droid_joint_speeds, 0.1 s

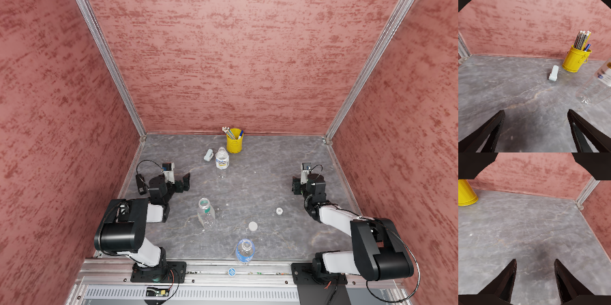R joints 5 79 25 24 7 -3, 375 -295 97, 87 -5 -49, 1 -99 12, 55. L joints 4 91 20 52 14 -5, 387 281 94, 93 -20 -31, -16 -98 14, 91. Camera -118 51 875, 64 -1 -77, 1 -100 2

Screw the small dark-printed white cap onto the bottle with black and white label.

[0.07, -0.10, 0.34, -1.02, -0.18, -0.27, 0.41, -0.07, 0.01, -0.04, 0.15, 0.23, 0.08, 0.00]
